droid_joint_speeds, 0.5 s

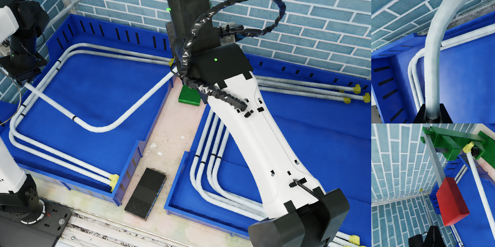R joints 41 97 108 -39 12 90, 398 -4 373, 77 41 -49, -38 -32 -87, 0. L joints 14 108 99 -87 -26 -57, 301 452 176, -20 39 -90, 90 -29 -33, 13. Camera -63 -160 800, 50 17 -85, 29 -96 -1

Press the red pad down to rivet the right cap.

[-0.01, 0.03, 0.03, 0.00, -0.02, -0.01, 1.00, 0.00, 0.01, -0.01, 0.00, 0.00, -0.01, 1.00]
